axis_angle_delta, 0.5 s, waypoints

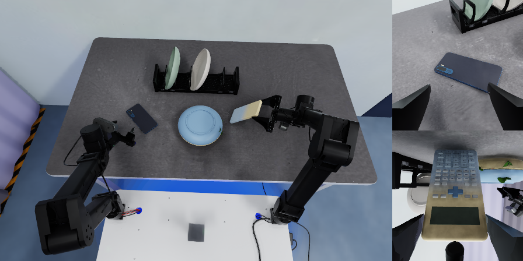R 405 -237 112, 34 91 -24, -94 35 0, 80. L 318 308 94, 83 -23 -50, -32 -94 -11, 75. Camera -99 11 882, 46 0 -89, 3 -100 1

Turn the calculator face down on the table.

right position: -2.7 -7.2 -4.4; rotation: -0.94 0.34 0.02 15.4; gripper: 7.3
left position: 0.0 0.0 0.0; rotation: -0.56 -0.83 -0.04 0.1; gripper: 7.4
